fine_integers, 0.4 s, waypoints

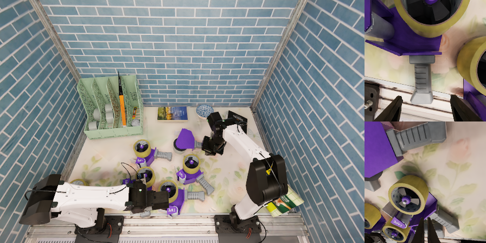R 290 -184 129, 4 23 -97, -28 -93 -24, 5. L 74 106 83, 26 9 -96, 22 -97 -3, 64. Camera -124 -48 880, 64 -1 -77, -1 -100 1
29012,-18375,12919,-28725,4160,-103,476,7440,10551,8276,-30323,-3386,-4236,6382

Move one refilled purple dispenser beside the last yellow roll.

28785,-18376,13886,-28567,3964,-301,400,7632,10843,8453,-30371,-3515,-4652,6448
